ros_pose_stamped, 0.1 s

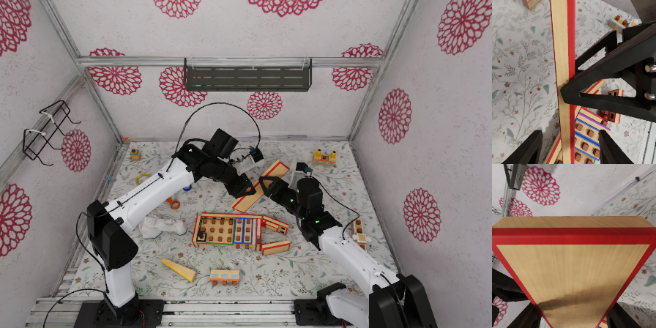R 337 -130 220, 77 57 -28, 15 -59 -80, 63. L 318 -66 235, 16 -61 -78, -91 -40 12, 55. Camera -130 -65 890, 63 1 -77, 0 -100 -1
right_pose: {position: {x: 0.3375, y: -0.1303, z: 0.2196}, orientation: {x: -0.790, y: 0.134, z: -0.413, w: 0.433}}
right_gripper: {position: 0.0629}
left_pose: {position: {x: 0.3182, y: -0.0656, z: 0.2352}, orientation: {x: 0.801, y: -0.498, z: 0.241, w: 0.228}}
left_gripper: {position: 0.0553}

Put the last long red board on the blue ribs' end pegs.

right_gripper: {position: 0.0221}
left_pose: {position: {x: 0.3229, y: -0.0718, z: 0.2157}, orientation: {x: 0.807, y: -0.494, z: 0.235, w: 0.224}}
left_gripper: {position: 0.0558}
